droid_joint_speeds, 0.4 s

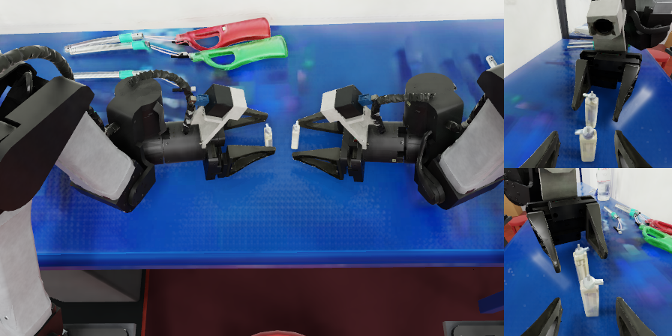R joints 24 122 33 68 -55 -14, 295 -30 29, 16 96 -21, 98 -18 -6, 53. L joints -24 119 33 67 54 15, 297 29 46, 17 -97 -19, -98 -18 2, 53. Camera -32 15 702, 39 4 -92, 0 -100 -5

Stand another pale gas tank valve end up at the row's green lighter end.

[-0.26, -0.62, -0.20, -0.78, -0.06, -0.08, 0.42, 0.30, -0.66, -0.18, -0.84, 0.06, -0.03, 0.42]
